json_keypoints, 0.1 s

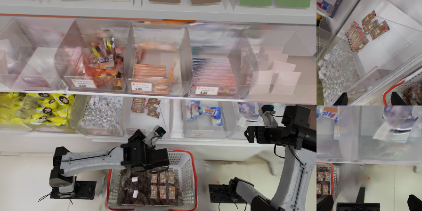R 200 -445 183, 45 0 -89, 2 -100 1, 95. L 194 51 143, 82 6 -57, -40 -66 -64, 56. Camera -104 -8 838, 55 -1 -83, 2 -100 2
{"right": {"points": [146.3, -444.9, 290.5, 199.4, -387.5, 182.9, 201.6, -502.1, 183.9]}, "left": {"points": [95.7, 43.9, 211.2, 179.1, 25.8, 118.7, 209.4, 75.7, 167.5]}}

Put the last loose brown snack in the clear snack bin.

{"right": {"points": [146.3, -444.9, 290.5, 199.4, -387.4, 183.0, 201.6, -501.9, 183.8]}, "left": {"points": [90.7, 50.0, 211.8, 171.8, 34.5, 116.8, 203.1, 82.6, 165.7]}}
